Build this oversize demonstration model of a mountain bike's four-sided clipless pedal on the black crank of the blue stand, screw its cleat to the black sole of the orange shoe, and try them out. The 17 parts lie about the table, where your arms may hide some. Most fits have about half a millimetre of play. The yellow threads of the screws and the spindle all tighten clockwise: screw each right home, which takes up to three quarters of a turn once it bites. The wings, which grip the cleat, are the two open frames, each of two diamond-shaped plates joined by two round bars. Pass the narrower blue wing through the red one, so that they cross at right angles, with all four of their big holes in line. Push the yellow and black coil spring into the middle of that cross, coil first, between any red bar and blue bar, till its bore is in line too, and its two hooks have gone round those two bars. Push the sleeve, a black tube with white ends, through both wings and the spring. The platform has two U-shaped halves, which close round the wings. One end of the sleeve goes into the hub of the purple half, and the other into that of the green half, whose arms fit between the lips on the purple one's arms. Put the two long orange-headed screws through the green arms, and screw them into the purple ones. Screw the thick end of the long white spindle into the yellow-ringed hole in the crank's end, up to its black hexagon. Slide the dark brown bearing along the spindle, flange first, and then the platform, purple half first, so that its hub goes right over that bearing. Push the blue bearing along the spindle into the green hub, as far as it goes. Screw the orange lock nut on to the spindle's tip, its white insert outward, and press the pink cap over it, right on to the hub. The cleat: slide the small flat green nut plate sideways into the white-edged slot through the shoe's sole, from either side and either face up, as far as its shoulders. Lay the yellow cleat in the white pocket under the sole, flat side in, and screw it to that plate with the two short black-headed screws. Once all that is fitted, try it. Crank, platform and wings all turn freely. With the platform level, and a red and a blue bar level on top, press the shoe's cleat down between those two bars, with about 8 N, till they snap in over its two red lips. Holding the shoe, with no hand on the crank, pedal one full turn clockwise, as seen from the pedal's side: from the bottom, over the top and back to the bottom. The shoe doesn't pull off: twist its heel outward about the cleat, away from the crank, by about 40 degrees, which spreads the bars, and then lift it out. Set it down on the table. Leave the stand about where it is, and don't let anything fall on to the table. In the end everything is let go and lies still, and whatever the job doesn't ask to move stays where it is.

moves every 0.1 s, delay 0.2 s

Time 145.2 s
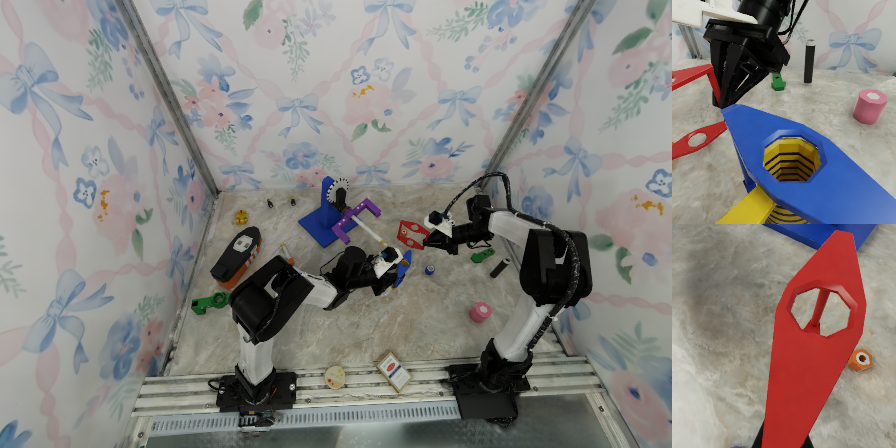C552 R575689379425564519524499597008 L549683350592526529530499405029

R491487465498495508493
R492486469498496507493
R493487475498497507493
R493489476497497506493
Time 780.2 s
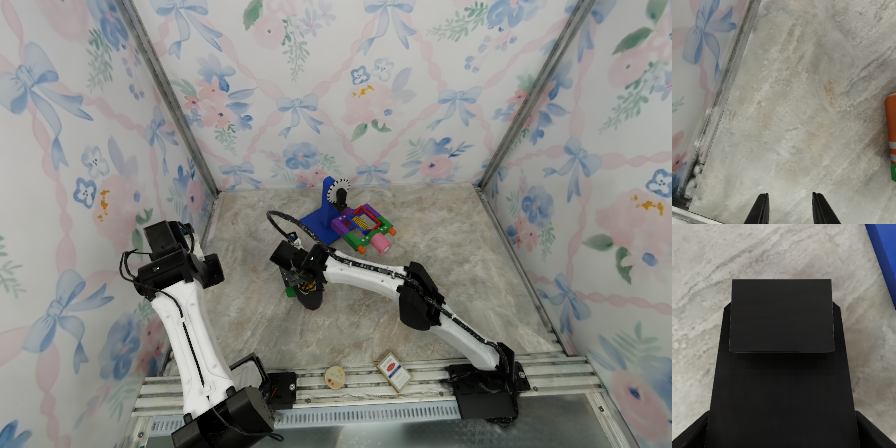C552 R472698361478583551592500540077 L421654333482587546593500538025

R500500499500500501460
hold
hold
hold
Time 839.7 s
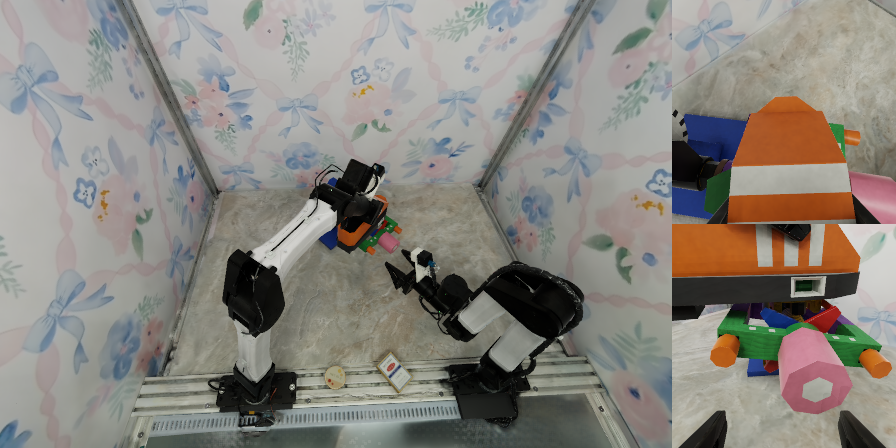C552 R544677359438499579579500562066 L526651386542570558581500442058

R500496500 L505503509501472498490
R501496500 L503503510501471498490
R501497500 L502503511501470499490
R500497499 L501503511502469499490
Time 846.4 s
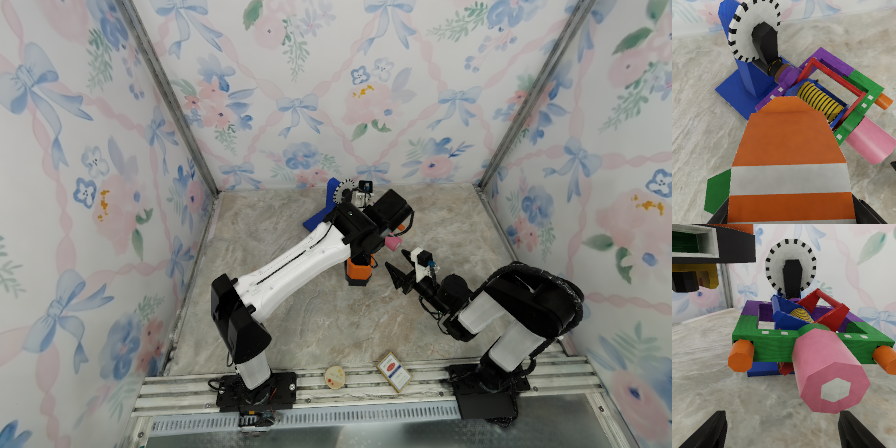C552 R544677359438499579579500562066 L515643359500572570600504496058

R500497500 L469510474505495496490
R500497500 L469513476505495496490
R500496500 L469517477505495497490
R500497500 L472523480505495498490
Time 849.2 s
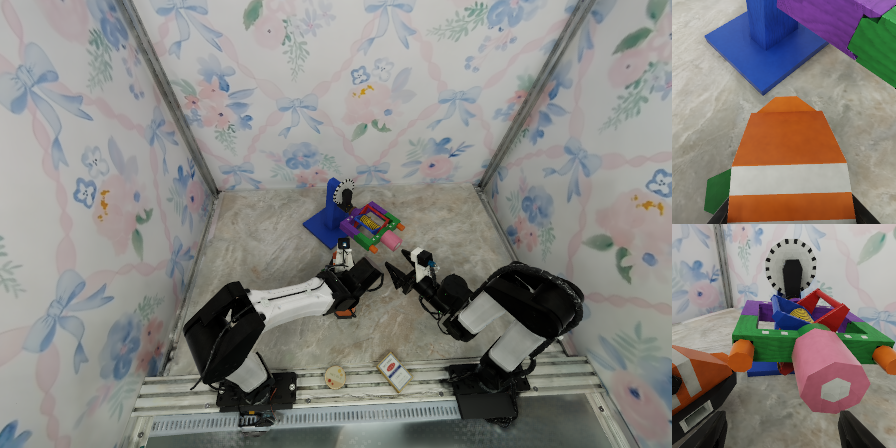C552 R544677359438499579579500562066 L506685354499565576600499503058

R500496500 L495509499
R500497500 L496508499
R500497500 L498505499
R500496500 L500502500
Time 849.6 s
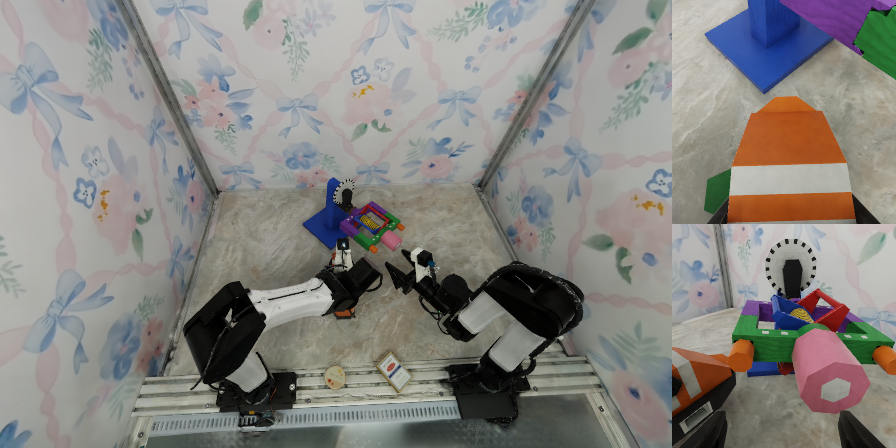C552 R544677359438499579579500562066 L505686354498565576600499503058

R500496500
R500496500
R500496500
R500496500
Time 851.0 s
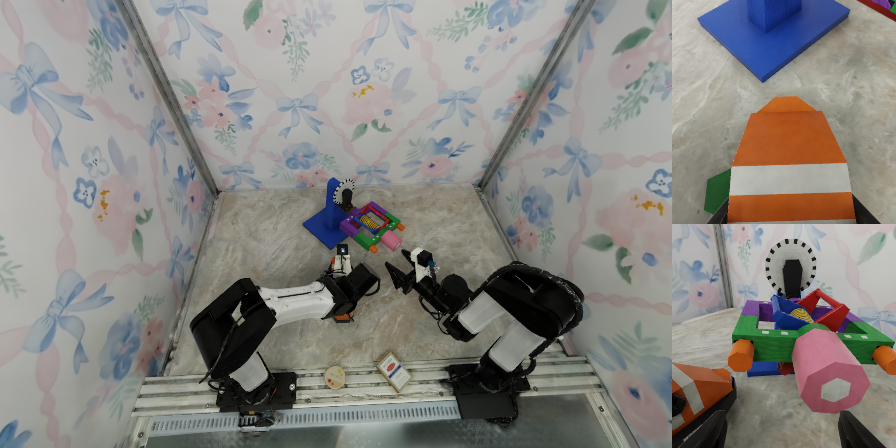C552 R544677359438499579579500562066 L505693354498566575600500502058

R500496500
R500496499
R500497500
R500496500 L499502500
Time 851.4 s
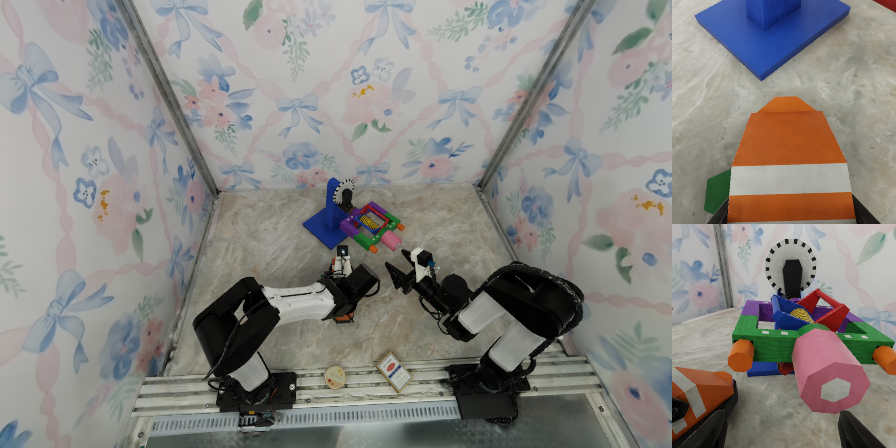C552 R544677359438499579579500562066 L505694354499566576600499502058

R500496500 L499501500
R500497500
R500497500 L498501500
R500497500 L498501500
R500497500 L498501500
R500496500 L498501500
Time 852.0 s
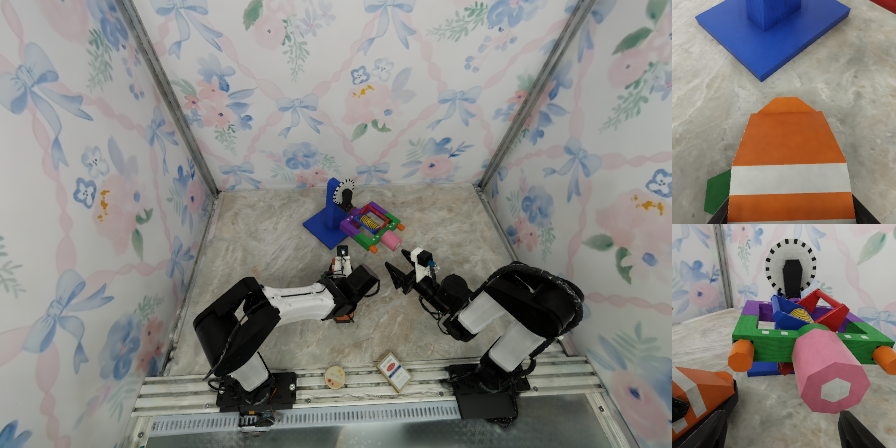C552 R544677359438499579579500562066 L505694354499565576600499503058

R500496500 L498501500
R500497500 L498501499
R501497500 L499501499
R500496500 L499501499499500500527
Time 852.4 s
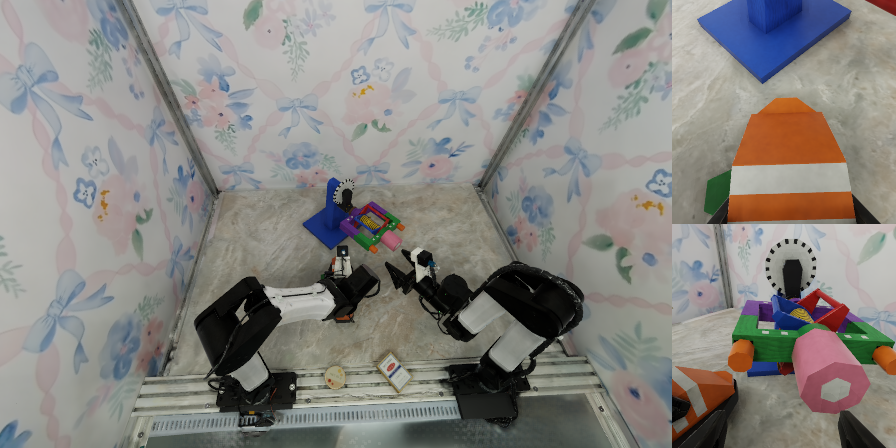C552 R544677359438499579579500562066 L505694354498564577600500503058

R500496500 L499501499499500500527
R500497500 L499501499499501500524
R500496500 L500504496497502501500
R500496500 L500505495497502501500
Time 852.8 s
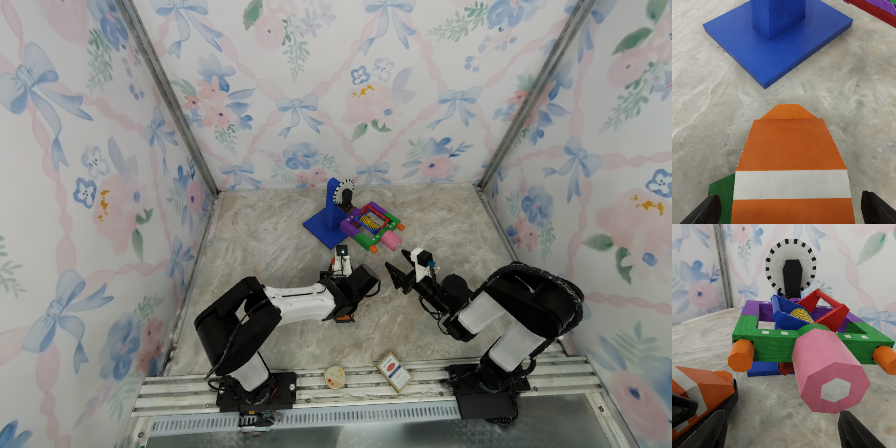C552 R544677359438499579579500562066 L505693355497562578600499505083

R500496500 L500505495497502501500
R500496500 L500505496497502501500
R500496500 L500497490497502501500
R500497499 L501487484497502501500
R500497500 L500478480
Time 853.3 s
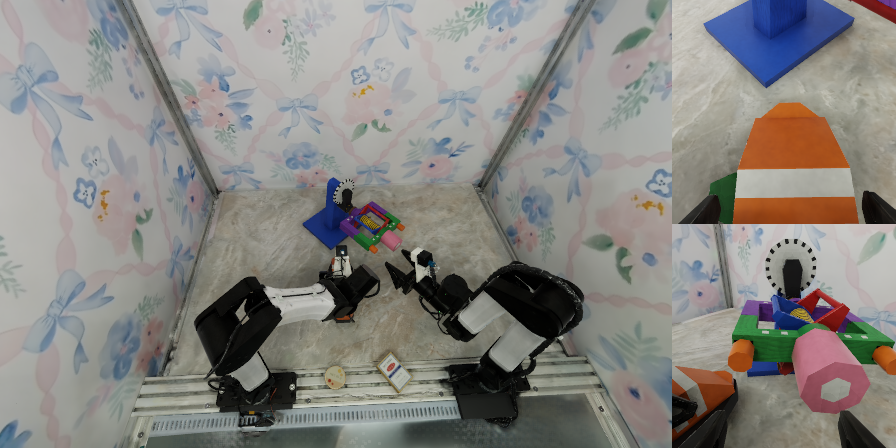C552 R544677359438499579579500562066 L504694355497563578600500505084

R500496500 L502470479
R501496500 L502467481
R500497499 L500467482
R500497500 L497476489
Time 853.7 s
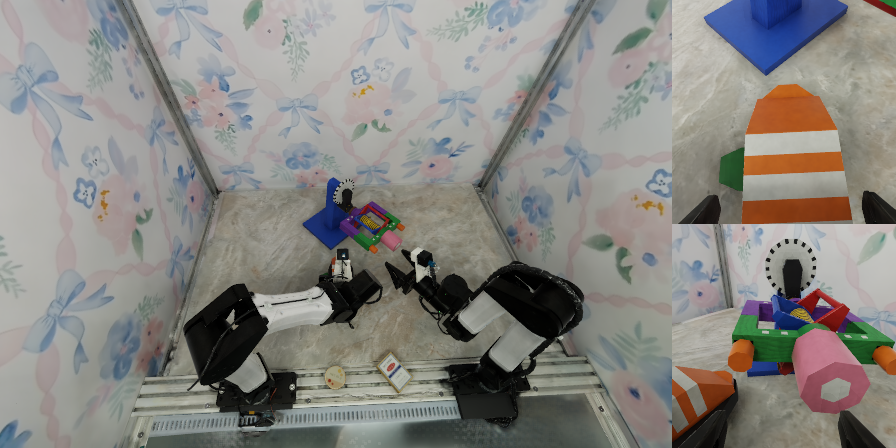C552 R544677359438499579579500562066 L505690349498566576600501502084

R500496500 L496483495502497500500
R501496500 L496489500502497500500
R500496500 L499490502502498499500
R500496500 L501489502503499498500
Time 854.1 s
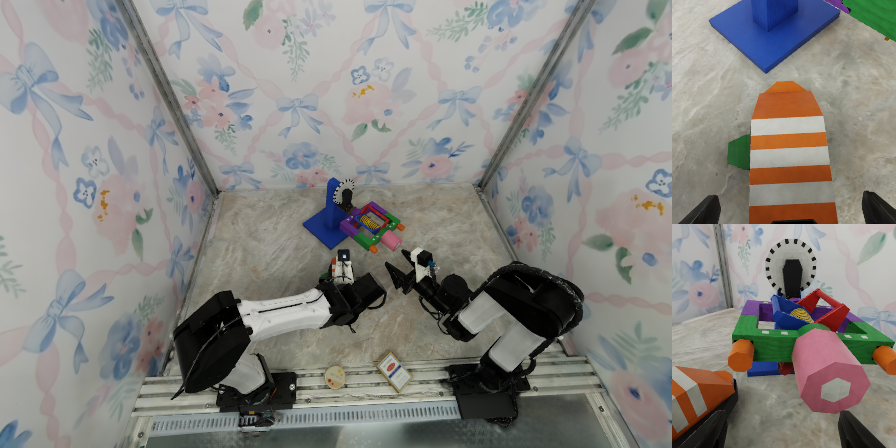C552 R544677359438499579579500562066 L505685344498566575600501502084

R500496500 L502488503503499498500
R500496500 L502489503503499498500
R500497500 L502491502503499498500
R500496500 L501495501
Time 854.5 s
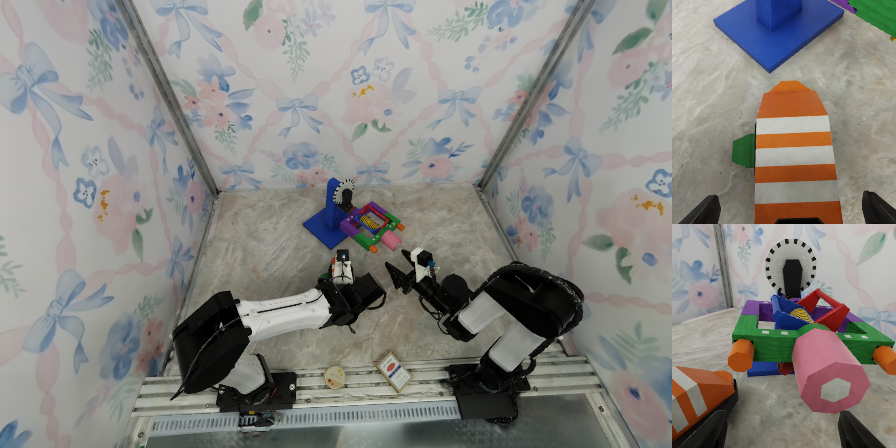C552 R544677359438499579579500562066 L504684345497566575600501503084

R500496500
R500497500
R500497500
R500497500
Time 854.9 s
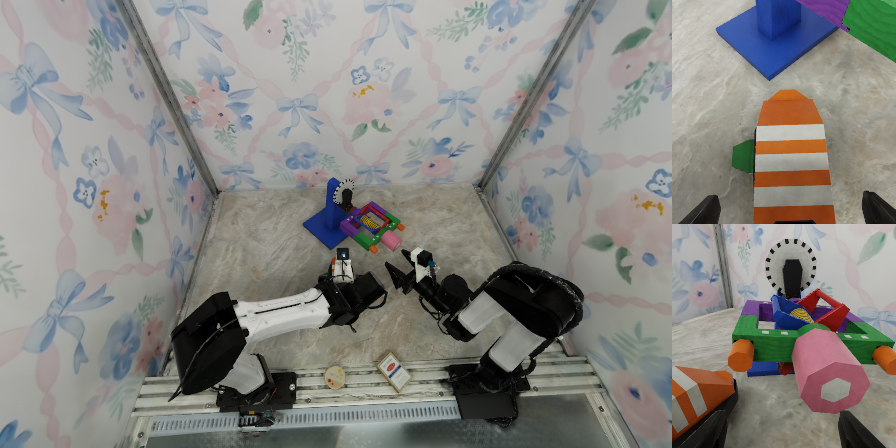C552 R544677359438499579579500562066 L505682345497564577600500504084

R500496500 L502502513494505497482
R500496499 L504502527489509493482
R500497499 L506497538487515490490
R500497500 L512491541489521487500
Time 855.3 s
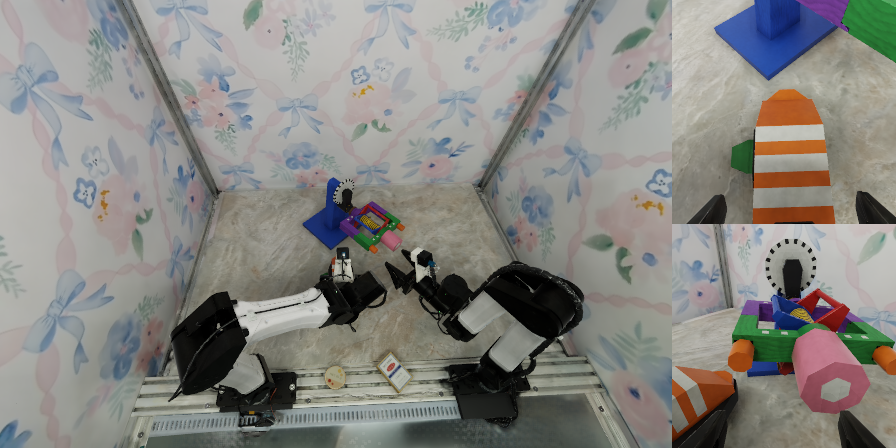C552 R544677359438499579579500562066 L504683347498566575600499503071

R501496500 L518492525493521489500
R501496500 L518487525497525489500
R500497499 L515481528500527488500
R500496500 L508470537505528487500
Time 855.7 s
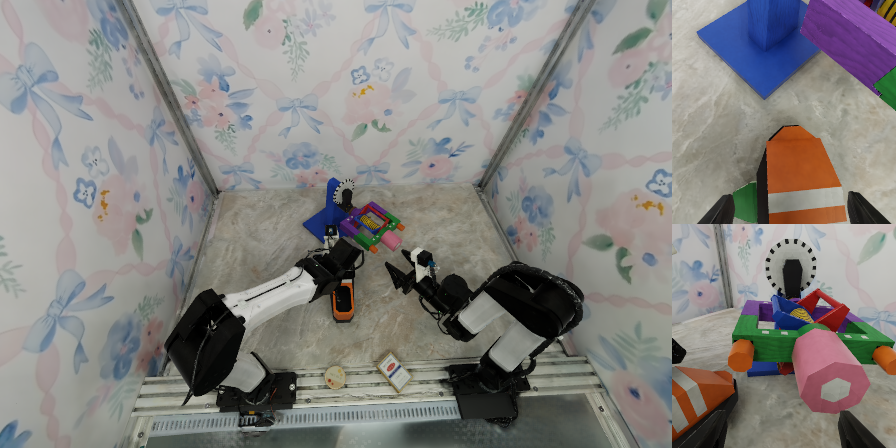C552 R544677359438499579579500562066 L502681359511572568599489496066

R500496500 L505462539510529486500
R500496500 L506458534514530488500
R500497499 L503456530517530489500
R500497500 L499454526521529491500
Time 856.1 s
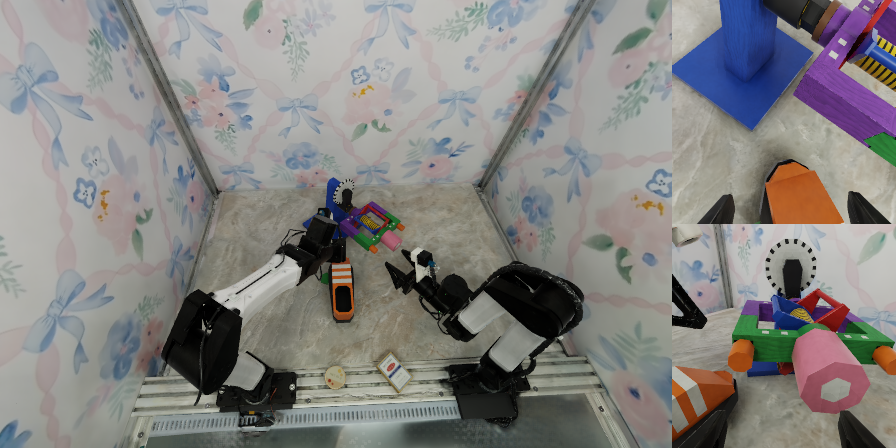C552 R544677359438499579579500562066 L498674370530568566595478479066

R500496500 L496452524523529492500
R500496500 L493452520525528494500
R500497500 L491449518527527495500
R500497500 L489453515528525497500
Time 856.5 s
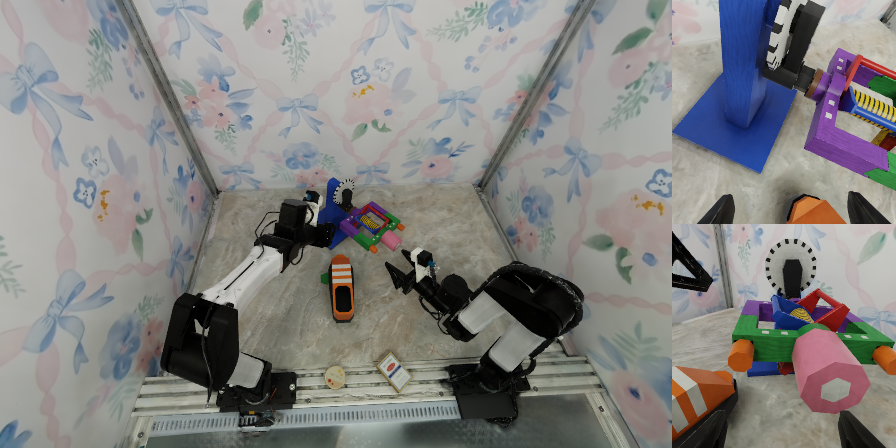C552 R544677359438499579579500562066 L492664380547556568588476459066

R500496500 L488457514529524499500
R500496500 L492477520526522500500
R500497500 L497496528524519501500
R500497500 L502507525518516501500
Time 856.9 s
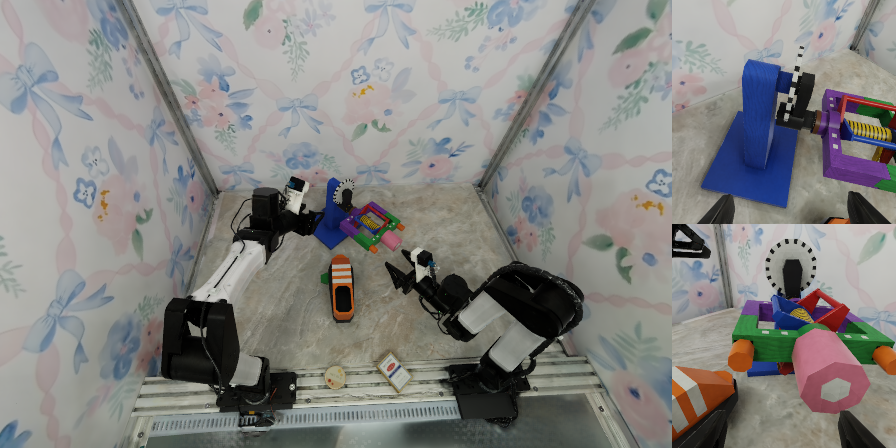C552 R544677359438499579579500562066 L484652386559539571580486441066

R500496500 L507516522513513500500
R500496500 L510517520512510499500
R500496500 L512522523510508499500
R500496500 L509517516508507499500
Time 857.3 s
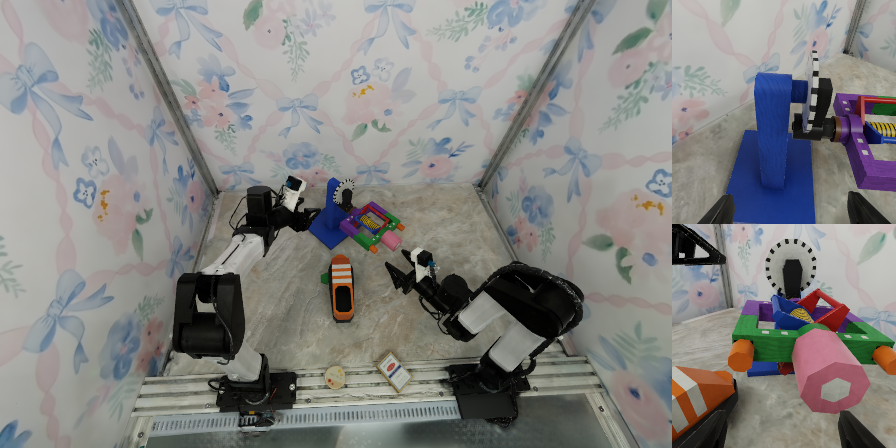C552 R544677359438499579579500562066 L482657394565533569574494433066

R500497500 L510521514507506499500
R500497500 L510522514508506499500
R500496500 L511532516507506499500
R500496500 L512542514505506499500
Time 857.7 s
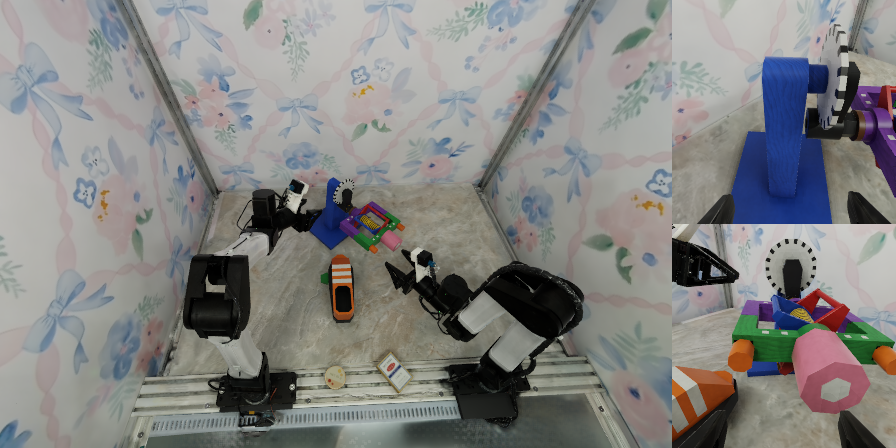C552 R544677359438499579579500562066 L483665400566531569573496432066

R500497500 L513542511505506499500
R500497500 L512536509506505499500
R501496500 L510526505506505499500
R500496500 L509522503506504500500
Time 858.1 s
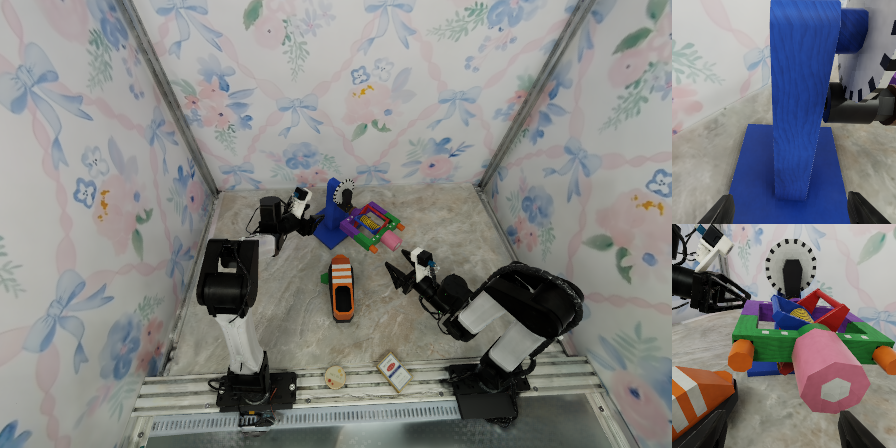C552 R544677359438499579579500562066 L485679405566531568573496431066

R500497500 L509519502505504500500
R500497500 L509521501504504500500
R500496500 L509522499503504500500
R500496500 L507519499503504500500
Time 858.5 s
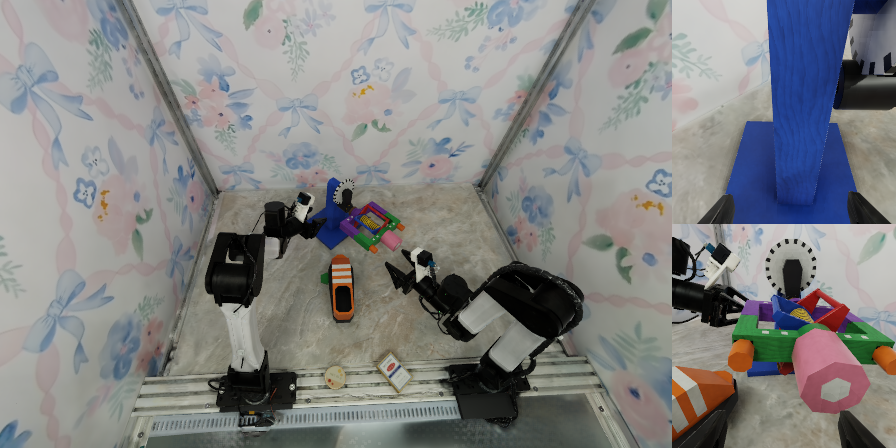C552 R544677359438499579579500562066 L486685407567529569572498431066

R500496500 L506515499504504499500
R500496500 L506514499503504499500
R500496500 L507515498503504500500
R500497500 L507515498502504500500
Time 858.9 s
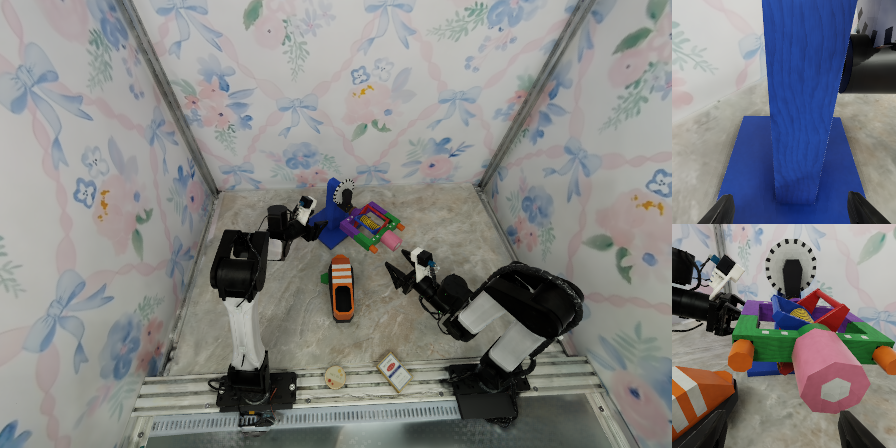C552 R544677359438499579579500562066 L487689408567529569572498431066

R500496500 L507513498502504500500
R500496500 L506511498502504499500
R500497500 L505508498502504499500
R500497500 L505506497503504499500
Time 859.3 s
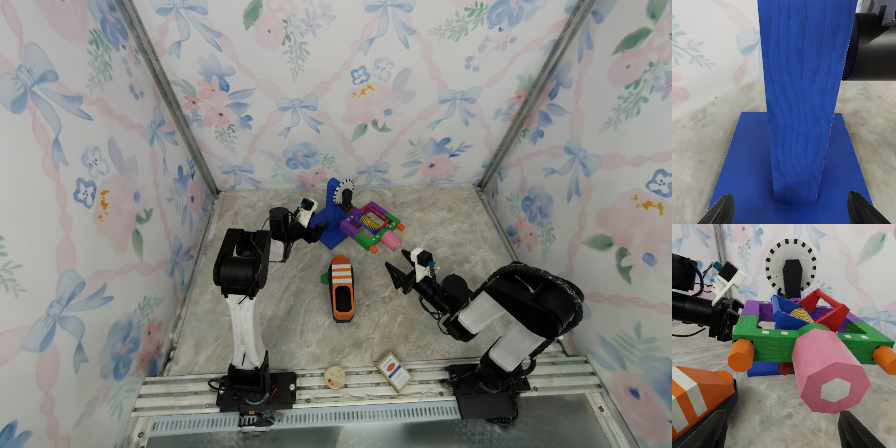C552 R544677359438499579579500562066 L488692408567529569572498431066

R500496500 L504505497503504499500
R500496500 L504506497502504499500
R500497500 L505507496501504500500
R500497500 L504507496501504500500
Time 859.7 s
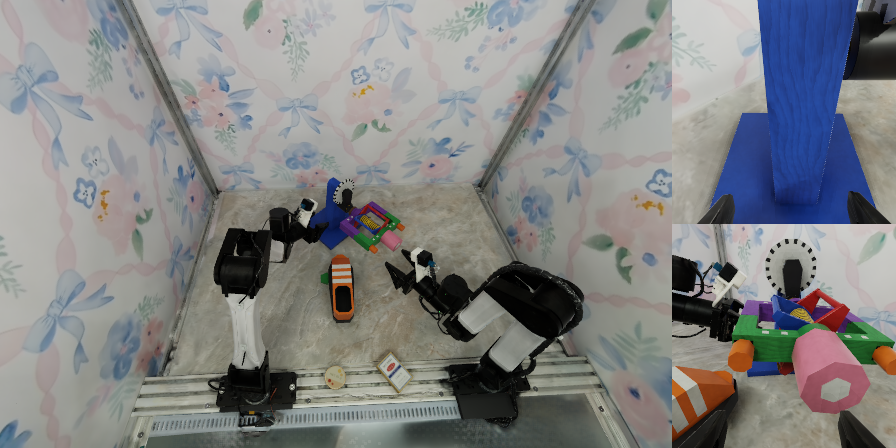C552 R544677359438499579579500562066 L488692408567528569572499431066

R500496500 L504503496501504500500
R500496500 L503501497501503500500
R500497500 L502500498
R500496500
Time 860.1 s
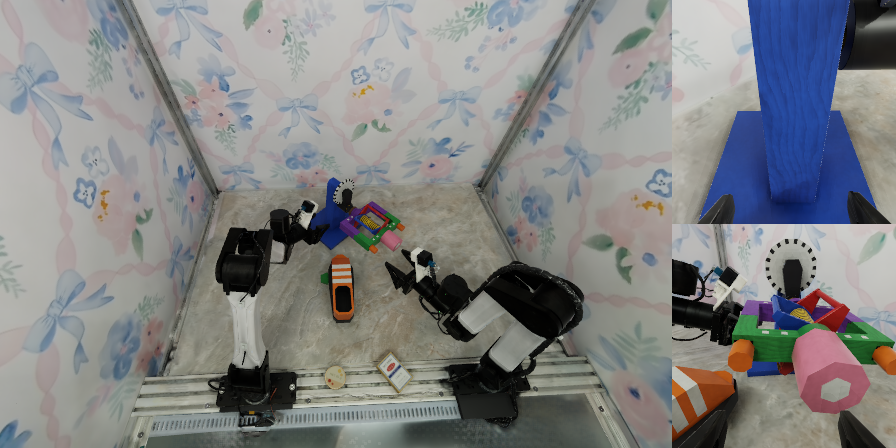C552 R544677359438499579579500562066 L489694408568527568571499429066

R500496499
R500497500
R500497500
R501496500 L506503505
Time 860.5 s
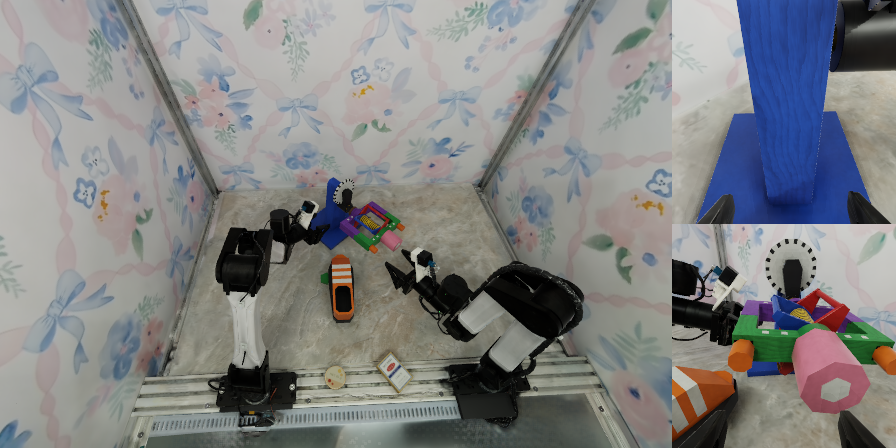C552 R544677359438499579579500562066 L489694408569527567569500428066

R500496500 L513505511500501500500
R500496500 L512504511
R500496500 L511502513
R500497500 L508501512
R500496499 L506499512
R500496500 L506501511499497499500
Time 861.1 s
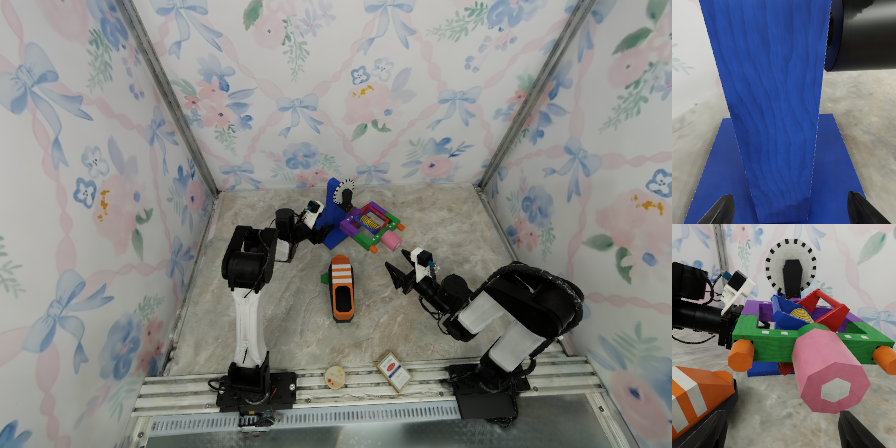C552 R544677359438499579579500562066 L493696410571526565567500426066

R500497500 L504502510499497499500
R501496500 L504502511499497499500
R500496499 L504501511499497500500
R500497499 L504500512499497499500
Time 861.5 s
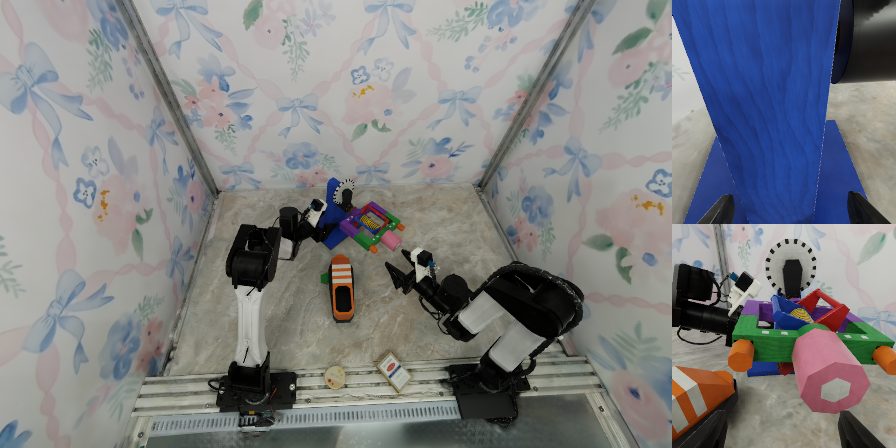C552 R544677359438499579579500562066 L496696412572526565567501426066

R500497500 L504500512499497499500
R501497500 L503501510498497499500
R501496500 L501502507497496500500
R500496499 L499500505498497500500
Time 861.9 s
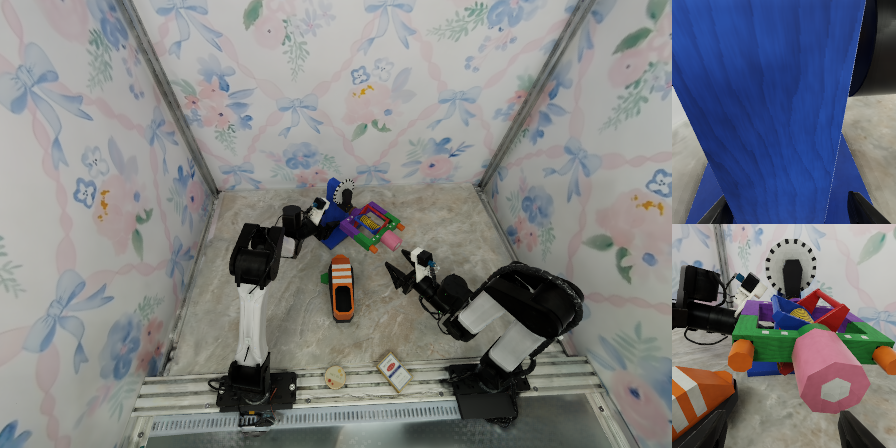C552 R544677359438499579579500562066 L498697415572525565567502426066

R500497500 L498500505498497500500
R500497500 L497499505498497499500
R501496500 L497500505498497499500
R500496499 L498500504498497499500
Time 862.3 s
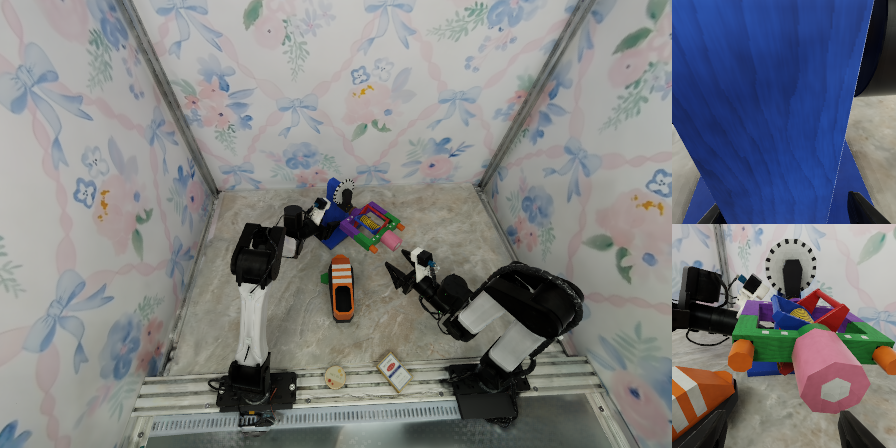C552 R544677359438499579579500562066 L499697415571526565567502426066

R500497499 L498500502
R500496500 L499501501
R501496500
R500497500
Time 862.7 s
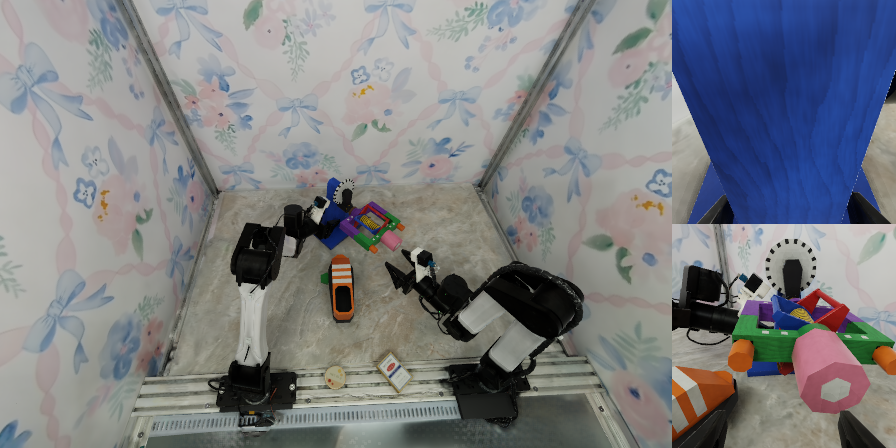C552 R544677359438499579579500562066 L498697416570526567569500428066

R500497499
R500496500
R501496500
R500496500 L500500500500501500460
R500496500 L500499500500501500460
